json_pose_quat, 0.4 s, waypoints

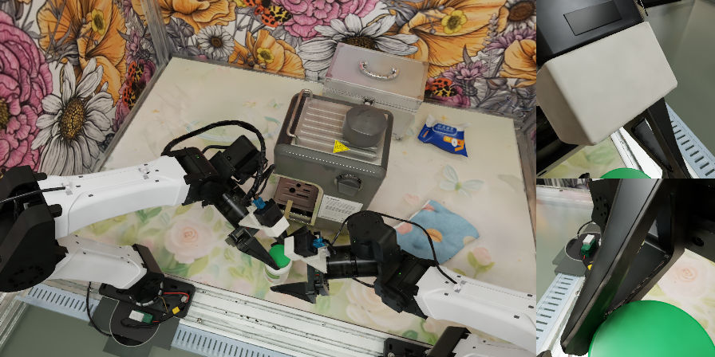R 77 36 141, -20 93 -31, 98 21 0, 80. L 85 37 182, -45 -81 -36, -87 49 1, 40. Camera -130 11 771, 52 12 -84, 25 -97 1
{"right": {"position": [0.077, 0.036, 0.141], "rotation": [0.457, -0.509, -0.631, -0.366], "gripper": 0.080}, "left": {"position": [0.085, 0.037, 0.182], "rotation": [0.489, 0.420, -0.710, 0.285], "gripper": 0.040}}

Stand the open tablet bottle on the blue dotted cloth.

{"right": {"position": [0.080, 0.040, 0.141], "rotation": [0.454, -0.515, -0.627, -0.369], "gripper": 0.056}, "left": {"position": [0.082, 0.038, 0.183], "rotation": [0.497, 0.418, -0.706, 0.282], "gripper": 0.033}}
